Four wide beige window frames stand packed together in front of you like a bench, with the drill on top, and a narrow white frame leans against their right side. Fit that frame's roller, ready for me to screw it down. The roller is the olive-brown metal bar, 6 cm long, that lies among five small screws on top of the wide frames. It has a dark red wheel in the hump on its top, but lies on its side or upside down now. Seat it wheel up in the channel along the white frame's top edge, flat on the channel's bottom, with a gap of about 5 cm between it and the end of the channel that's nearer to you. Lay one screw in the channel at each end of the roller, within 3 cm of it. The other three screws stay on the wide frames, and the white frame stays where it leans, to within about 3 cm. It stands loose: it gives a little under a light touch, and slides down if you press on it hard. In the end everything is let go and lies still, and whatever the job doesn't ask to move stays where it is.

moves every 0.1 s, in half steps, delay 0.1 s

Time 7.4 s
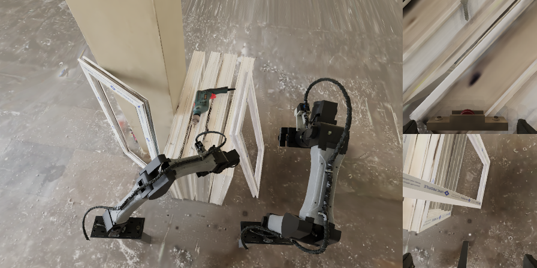C559 R582674349503588547600500494084 L501745354474587542586501551078

R471504509495492507460 L498500501500500500485
R457508512492488511477 L500500500500500500493
R441508514493484515487 L500500500500500500493
R433506514492484518500 L500500500500500500493
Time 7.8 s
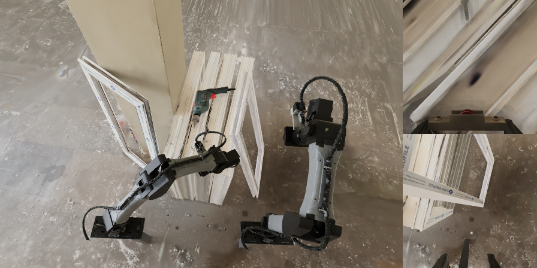C559 R579676351499589545600502498033 L501745354474587542586501551063

R427502513490482519500 L502490499
R425502514489482522500 L502480499
R424506512487482523500 L506454499508508498490
R423508510487482523500 L510428501513516495490
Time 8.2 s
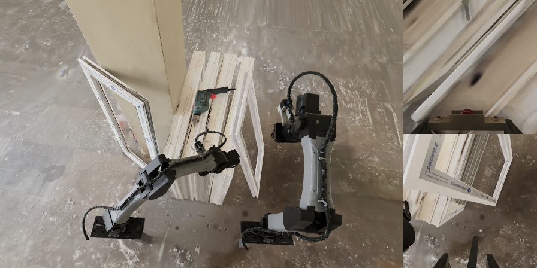C559 R570677354489591541599509507032 L501745354474587542586501551063

R423506510487482523500 L513410507526530488490
R423504510487480523500 L516410512533540486490
R423504510487480523500 L520426521540548485490
R423504510487480523500 L532436533543550483490
